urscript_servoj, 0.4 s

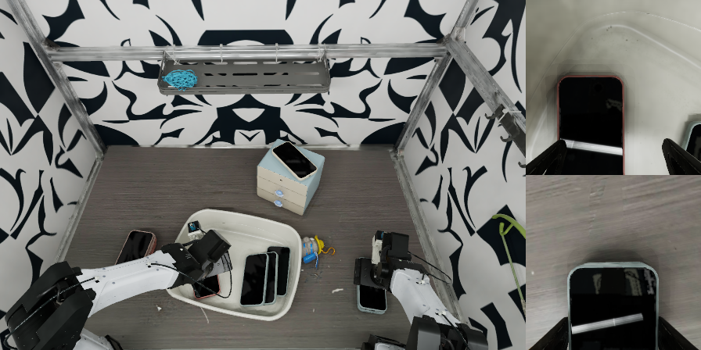R joints -13 70 29 -28 -2 -2, 234 -355 31, 34 -6 -94, -19 -98 -1, 74. L joints -47 90 49 -28 -18 -58, 266 107 52, 45 -2 -89, 24 -96 14, 90. Camera -95 -42 910, 62 -1 -78, -1 -100 0
servoj([-0.2356, 1.2186, 0.4990, -0.4883, -0.0263, -0.0350]) # right
rq_move(47) # right
servoj([-0.8173, 1.5757, 0.8558, -0.4878, -0.3188, -1.0158]) # left
rq_move(1) # left

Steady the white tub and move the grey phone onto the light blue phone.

servoj([-0.2371, 1.2080, 0.5009, -0.4568, -0.0346, -0.0522]) # right
rq_move(160) # right
servoj([-0.8041, 1.6142, 0.8597, -0.5402, -0.3258, -0.9877]) # left
rq_move(0) # left
